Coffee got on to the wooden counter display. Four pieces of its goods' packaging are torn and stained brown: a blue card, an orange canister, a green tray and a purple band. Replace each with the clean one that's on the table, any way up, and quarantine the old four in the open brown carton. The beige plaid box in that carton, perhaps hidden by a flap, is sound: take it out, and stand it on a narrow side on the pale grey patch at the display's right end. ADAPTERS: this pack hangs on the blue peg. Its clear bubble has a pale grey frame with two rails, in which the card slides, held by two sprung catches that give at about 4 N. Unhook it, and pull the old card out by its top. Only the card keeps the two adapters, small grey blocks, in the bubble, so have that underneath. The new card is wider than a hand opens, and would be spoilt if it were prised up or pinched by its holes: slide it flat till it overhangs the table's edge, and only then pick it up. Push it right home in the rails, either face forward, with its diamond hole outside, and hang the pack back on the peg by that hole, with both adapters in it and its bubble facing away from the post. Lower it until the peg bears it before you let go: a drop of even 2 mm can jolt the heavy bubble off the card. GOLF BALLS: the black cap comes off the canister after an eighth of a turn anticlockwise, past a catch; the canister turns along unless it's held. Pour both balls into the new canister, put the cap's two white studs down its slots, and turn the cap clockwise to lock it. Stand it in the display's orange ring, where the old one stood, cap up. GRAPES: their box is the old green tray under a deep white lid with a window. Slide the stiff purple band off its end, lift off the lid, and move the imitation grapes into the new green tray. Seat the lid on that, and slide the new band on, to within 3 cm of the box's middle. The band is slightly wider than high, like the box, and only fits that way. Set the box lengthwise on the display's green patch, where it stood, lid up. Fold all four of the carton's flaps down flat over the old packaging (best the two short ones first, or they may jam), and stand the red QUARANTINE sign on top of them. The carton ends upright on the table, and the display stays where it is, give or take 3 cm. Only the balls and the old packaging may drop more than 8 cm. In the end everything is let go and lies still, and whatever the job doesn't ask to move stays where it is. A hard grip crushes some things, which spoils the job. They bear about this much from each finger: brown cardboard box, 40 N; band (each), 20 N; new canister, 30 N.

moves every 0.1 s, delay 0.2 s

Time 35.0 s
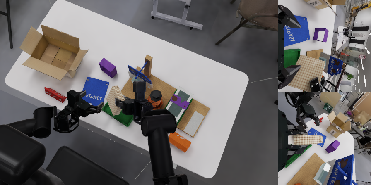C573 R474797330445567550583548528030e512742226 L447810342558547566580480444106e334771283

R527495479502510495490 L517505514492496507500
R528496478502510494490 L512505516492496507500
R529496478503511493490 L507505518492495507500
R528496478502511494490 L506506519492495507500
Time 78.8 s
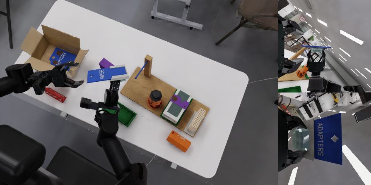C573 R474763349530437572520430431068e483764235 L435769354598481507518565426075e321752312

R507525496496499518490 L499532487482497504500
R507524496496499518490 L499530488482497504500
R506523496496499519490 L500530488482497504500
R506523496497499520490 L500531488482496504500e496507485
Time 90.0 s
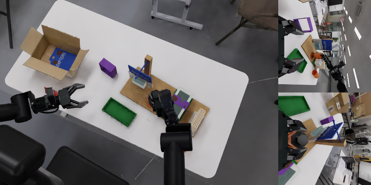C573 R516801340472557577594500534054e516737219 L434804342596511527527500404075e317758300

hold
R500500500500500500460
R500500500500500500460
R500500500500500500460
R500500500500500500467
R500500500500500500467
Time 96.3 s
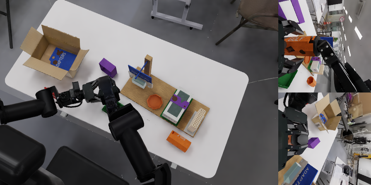C573 R458788351478557579596500527034e504750231 L462807350596510527527500404075e342766303

hold
hold
L500501500500501500493
L500501500500501500493
L500499501500500500486
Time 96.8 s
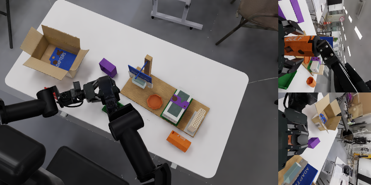C573 R458788351478557579596500527034e504750231 L462808350596510526527501404074e343766303

L500499500500500500486
L500500500500500500486
L500501501500500500486
L500500500500500500486
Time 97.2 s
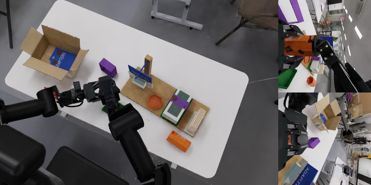C573 R458788351478557579596500527034e504750231 L462807350596510526526501404059e343766303

L500500500500500500493
L500500500500500500493
L500500500500500500493
hold
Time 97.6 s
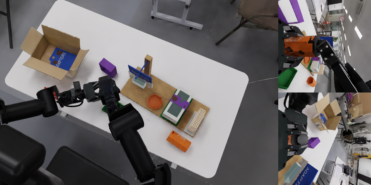C573 R459788351478557579596500527034e504750231 L462808351596510526526501404056e343766303

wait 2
R499500500500492500490
R499500499500485500490
R500499499500482500490
R500499500500482500490
R501500500500482499490
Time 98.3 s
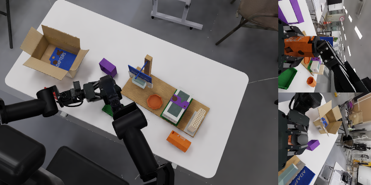C573 R458788350466557575591500541034e507747232 L462807351596510526526501404056e343766303

R501500500500482499490
R501500500500482500490
R501500500500482500490
R500500500500482499490
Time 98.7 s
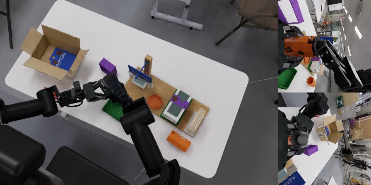C573 R458788350447557563577500564034e510741236 L462807351596510526526501404056e343766303

R500499501500482499490
R500499501500484500490
R500500501500485500490
R500499501499492500490
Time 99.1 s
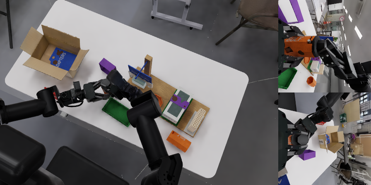C573 R458787349432557546556500583034e510738241 L463807350596510526526501403056e343766303

R500498501
R500489500
R500482500
R504481487501502500490e510498482
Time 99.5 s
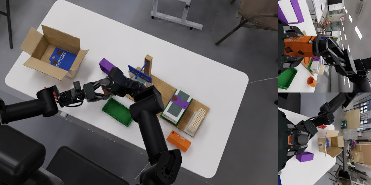C573 R458786349428558539548501588034e510736245 L462808351596510526526501404056e343766303

R510487473500504500490e515499467
R509497477499503500490
R508502476499503500490
R508502468500504500490
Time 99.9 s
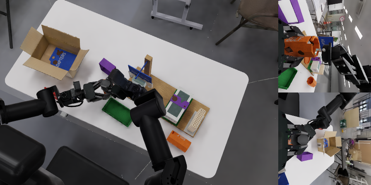C573 R459779344429557542551500586034e514735238 L462808351596510526526501404056e343766303

R511505462499505499490
R504512464498507500490
R497519466499510500490
R494523465498510500490
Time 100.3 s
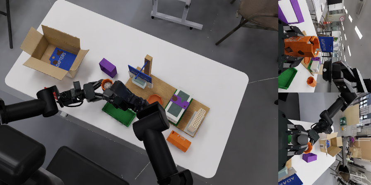C573 R462779333432557547556499583034e518733225 L462808351596510526526501404056e343766303

R489527470498510501490
R485530478499511500490
R480532478498511501490
R486521484497506501490
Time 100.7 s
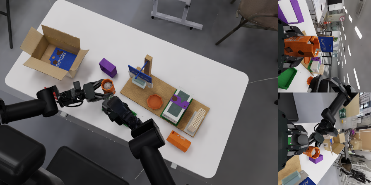C573 R460787323441557558569498572034e518734213 L462808351596510526526501404056e343766303

R486522485498506501490e491513489
R485526488500510500490e487518487
R476533481498511502490
R484520487498506501490
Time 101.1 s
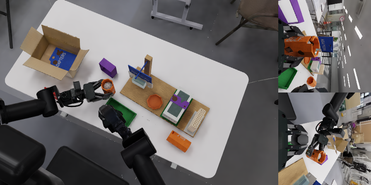C573 R455796319450557565578498562034e515738208 L462808351596510526526501404056e343766303

R482520494498504501490
R481525503500508500490
R474532500498508501490
R474529506498506501490
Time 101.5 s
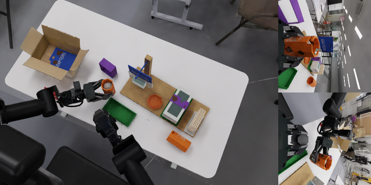C573 R448804317457557570585498553034e510745207 L462808351596510526526501404056e343766303

R476525514499505501490
R478522517499504501490
R485515509
R489514508499502500490
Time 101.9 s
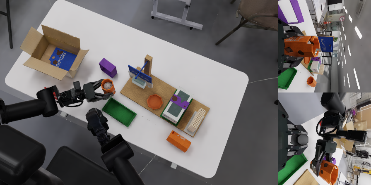C573 R438815323464557574590500544034e500755212 L462808351596510526526501404056e343766303

R491516510
R488514509499501500490
R491512507e485510505
R493510506500501499490e487508503
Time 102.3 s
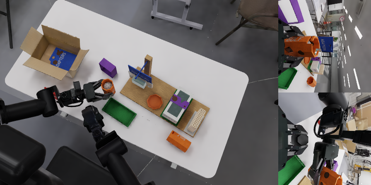C573 R434819326465557574591500542034e495760216 L462808351596510526526501404056e343766303

R495509502
R498508499
R499510498
R499511497
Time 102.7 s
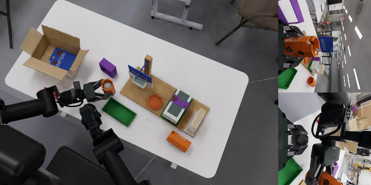C573 R432822329466557575591499541034e491762218 L462808351596510526526501404056e343766303

R498511496
R498511497
R499509497
R499506496
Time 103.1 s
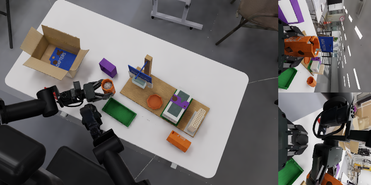C573 R432825330466557575591499541034e490763219 L462808351596510526526501404056e343766303

R499504496
R499504497
R499503497
R499503497
R499503497
R500502498
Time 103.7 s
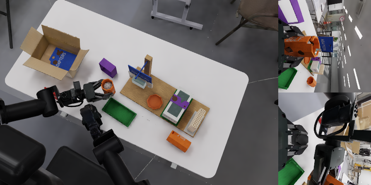C573 R432826329466557575591499541034e490763219 L462808351596510526526501404056e343766303

hold
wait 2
R500500500499501500540
R500500500499501500540
R500499500500500501539
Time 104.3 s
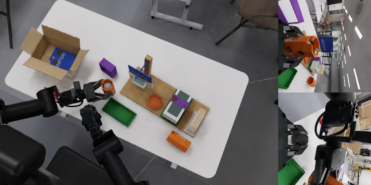C573 R431827329466557575591500541036e490763218 L462808351596510526526501404056e343766303

R499498500501500501519
R506491489500500500506
R511483477
R509487483
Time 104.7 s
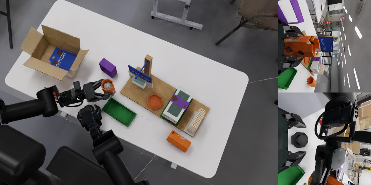C573 R431826328466557575591500541076e490763217 L462808351596510526526501404056e343766303

R515492486498499498500 L501499500505498503490
R525491483495498496500 L502498500510496505490
R527489486496498496500 L502498500510497505490
R529491491495497495500 L502498500510497505490
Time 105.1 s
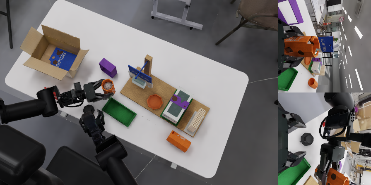C573 R437822320467560572591500542077e496759212 L463807351595511529528507404056e343766303

R533496491493496493500 L501498501510497505490
R538494494493496492500 L502498500510497505490
R523495498496497495500 L501498501506498503490
R524495499496497495500 L502497500506498503490
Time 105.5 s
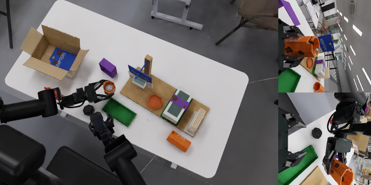C573 R449820314468570564588497547077e504752210 L463807351593513535532523408056e341766304

R530497492493496494500e511488500 L501499502510497505490
R538495493493496492500e512486501 L502497500511497505490
R523495498496498496500 L501498501506498503490
R523495498496498496500 L502498500506498503490
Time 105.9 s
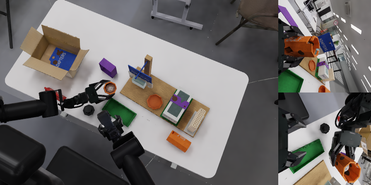C573 R460820311471578555585495552077e509746211 L464806351590514541533536413056e341765304

R530497493493496494500 L501499502510496505490
R538496493493496492500 L503497500511497505490
R524497497496498495500 L502497500506498503490
R524498496495498495500 L502497500506498503490
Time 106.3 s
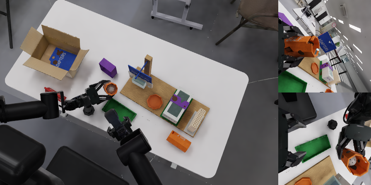C573 R471819308475585546582494557077e513742212 L464806351588514546534549420056e341765305

R531499492492496493500 L502498501510497504490
R540496493492496492500 L503497500511497505490
R524497497496498495500 L503498499506498503490
R525498497496498495500 L503497500506498502490
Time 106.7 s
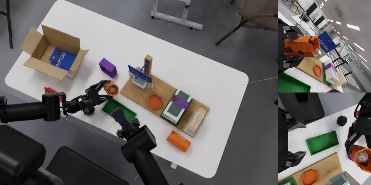C573 R482818304480591536579493561077e516737214 L465805351585513551534560428056e342765305

R531499491493496494500 L502498501509497504490
R540497492492497492500 L503497500510496505490
R524497496495498495500 L503497500506498503490
R524497496495498495500 L503497499507498503490
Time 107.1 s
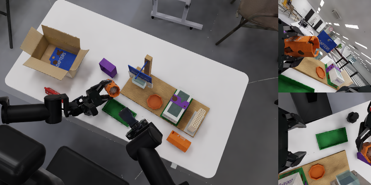C573 R493818301486595527575493566077e519732215 L465805352582512556533570437056e343766304

R531498492493496493500 L502497501510497505490e506504494
R539497492492496492500 L503497499510497505490
R524498495495498495500 L501499500506497502490
R525497495496498495500e502496502 L501499500506497503490
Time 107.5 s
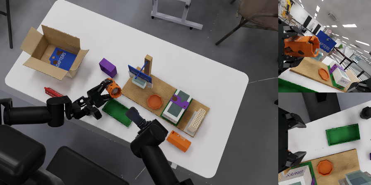C573 R505817298493598517571493570077e521728217 L466803352579510560530580448056e345767303

R531498491493496494500 L502499500509497505490
R537498490491497493500 L503497499511497505490
R523498495495498495500 L502498500507498503490
R523497497496497495500 L502499500506498503490
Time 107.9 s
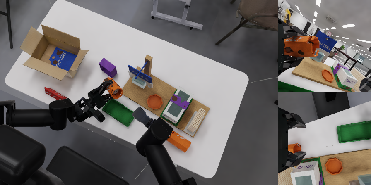C573 R516817294500600507567495574077e522725219 L467803352576507565528587459056e348767302

R530498493493496494500 L502497502510496504490
R535497492492497493500 L503497500510497504490
R523498496495498495500 L502499500506498503490
R518498497496498496500 L500499501503499502490
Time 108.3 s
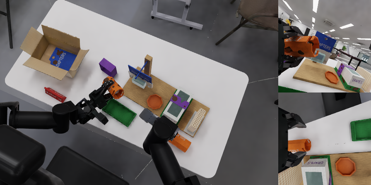C573 R527816291508600498563497577077e523722221 L467802352573502568524592471056e350768301

R517498496496497497500
R517498496496498497500
R515499497497499497500
R512499499498499497500
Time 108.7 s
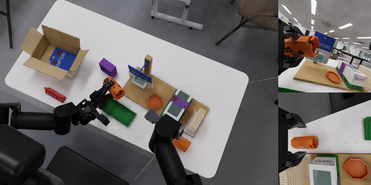C573 R535816289514599491560499580077e523721223 L468802352572502569522594474056e352768301

R509499499498499498500
R507499499498499499500
R507499499498499499500
R508499499498499498500
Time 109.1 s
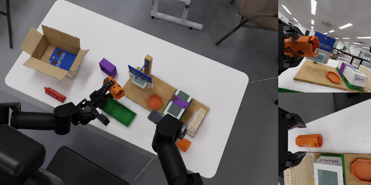C573 R540816288517598488559499581077e523720224 L468802352572501569522594475056e352768301

R508499499
R504499500
R502499500
hold
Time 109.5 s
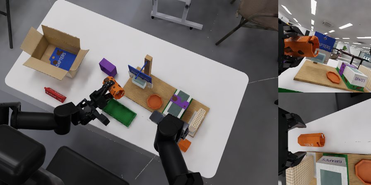C573 R542816287519597486558500581077e523720224 L468802352572501569522594475056e352768301

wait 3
R504513498
R507524497500499500500
R503525495
R501521496
R501518497
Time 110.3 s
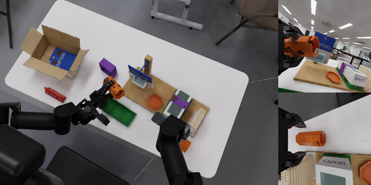C573 R545821287520597487558499582077e523722225 L468802352572501569522594475056e352768301

R500515497
R499510499
R499508500
R499508500
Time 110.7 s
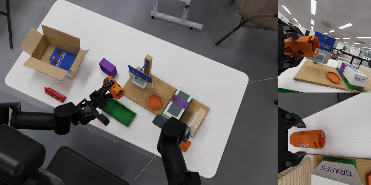C573 R546827285520597486558500582077e521725226 L468802352572501569522594475056e352768301

R499509499
R499509499
R499509499
R499508500
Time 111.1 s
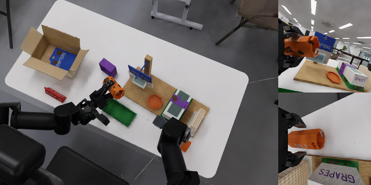C573 R547830285520597486558500582077e521726227 L468802352572501569522594475056e352768301

R498505500
R498503500
R498502501
R498501501
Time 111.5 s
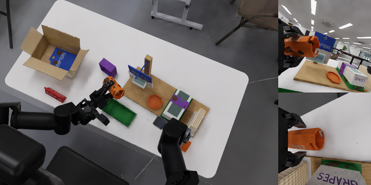C573 R547832285520597486558500582077e520727228 L468802352572501569522594475056e352768301

R497501501
R497501501
R498501501
hold
hold
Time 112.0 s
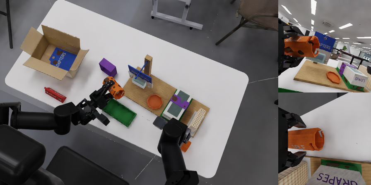C573 R547832285519597486558500582077e520727228 L468802352572501569522594475056e352768301

hold
R500500500500500500493
R500500500500500500493
R500500500500500500486
R500500500500500500486
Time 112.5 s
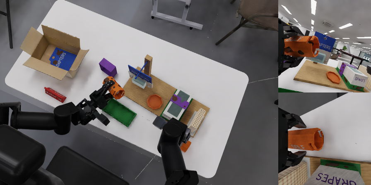C573 R547832285519597486558500582073e520727228 L468802352572501569522594475056e352768301

R500500500500500500486
R500500500500500500487
R500500500500500500492
R500500500500500500494
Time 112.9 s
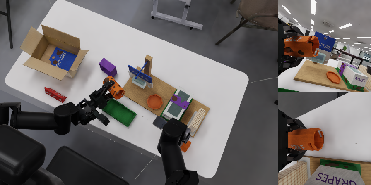C573 R547832285519597486558500582056e520727228 L468802352572501569522594475056e352768301

R500500500500500500494
R500500500500500500494
R500500500500500500504
R500500500500500500490
R500500500500500500504
hold
R497485501
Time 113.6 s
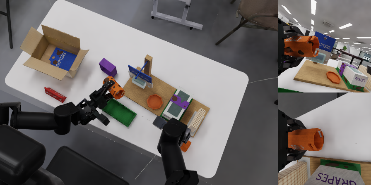C573 R547832285519597486558500582056e520727228 L468802352572501569522594475056e352768301

R494471503501501500500
R485474512506503501500
R475486518510505502500
R469493518510505504500
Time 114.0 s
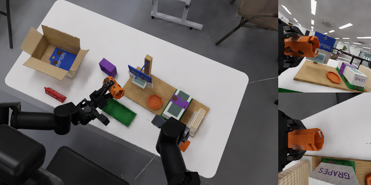C573 R543825287518598489560498580056e521725226 L468802352572501569522594475056e352768301

R469495515509506504500
R470494516509506503500
R468494517509505503490
R466495517509505504504
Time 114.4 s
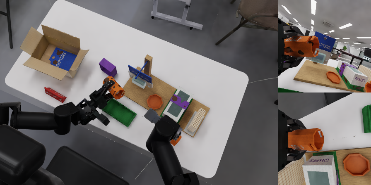C573 R532822293514599500566490574056e521726224 L468802352572501569522594475056e352768301

R466495517510505504500
R467495517510505504500e492519496
R467495517509506504500e490521497
R466497517509506504500
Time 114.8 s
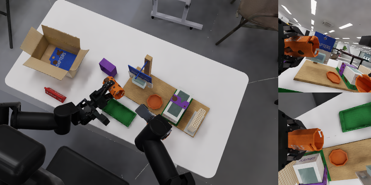C573 R519820301510599514572483567056e520730223 L468802352572501569522594475056e352768301

R466496517509505504500
R466495516509505504500
R466495517509506504500
R466496517509506504490
